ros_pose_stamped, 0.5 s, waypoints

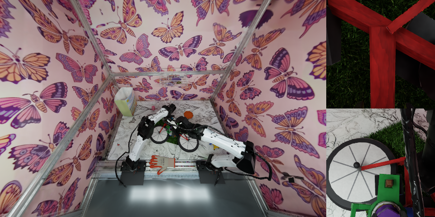R 235 -9 213, 47 53 -71, 76 -65 1, 20. L 354 -34 63, -8 -32 -94, -96 27 -1, 39. Camera -116 49 883, 64 1 -77, 0 -100 -2
right_pose: {position: {x: 0.2348, y: -0.0086, z: 0.2126}, orientation: {x: -0.838, y: -0.389, z: -0.351, w: 0.155}}
right_gripper: {position: 0.0196}
left_pose: {position: {x: 0.3545, y: -0.0339, z: 0.0631}, orientation: {x: 0.595, y: -0.786, z: 0.104, w: 0.130}}
left_gripper: {position: 0.0386}

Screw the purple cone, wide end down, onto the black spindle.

right_pose: {position: {x: 0.2349, y: -0.0087, z: 0.2127}, orientation: {x: -0.838, y: -0.389, z: -0.351, w: 0.155}}
right_gripper: {position: 0.0000}
left_pose: {position: {x: 0.3544, y: -0.0341, z: 0.0611}, orientation: {x: 0.597, y: -0.785, z: 0.104, w: 0.130}}
left_gripper: {position: 0.0340}
